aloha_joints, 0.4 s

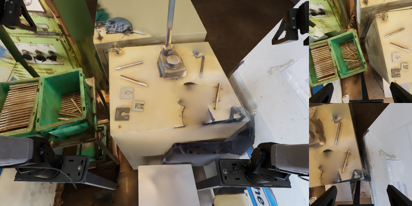R joints -11 75 92 -81 -4 -9, 275 -350 285, 43 -1 -90, -2 -100 0, 80. L joints 11 77 99 -85 8 11, 273 346 309, 45 -4 -89, -2 -100 3, 92. Camera -77 -5 535, 53 1 -85, 2 -100 1
[0.198, 1.341, 1.722, -1.489, 0.135, 0.184, 1.00, -0.197, 1.317, 1.604, -1.413, -0.063, -0.154, 0.87]

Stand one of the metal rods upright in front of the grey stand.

[0.198, 1.341, 1.722, -1.489, 0.135, 0.184, 1.00, -0.047, 1.165, 1.297, -1.166, 0.055, 0.065, 0.71]
